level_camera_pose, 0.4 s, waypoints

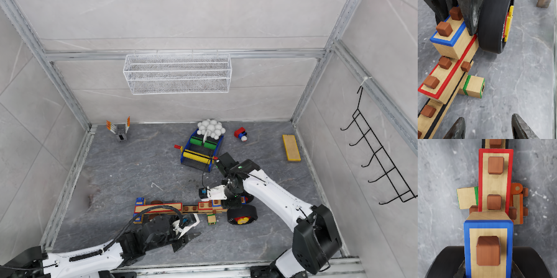R 78 799 308, -19 98 -3, -5 2 100, 31. L -34 810 218, 79 51 36, 41 1 -91, 45. Camera 912, 2 79 61, 100 -2 0
R520700327481598497495502600031 L491703305579551536541501409045

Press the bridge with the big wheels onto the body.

R517697328477597499496500600000 L491703305579550536541500409046
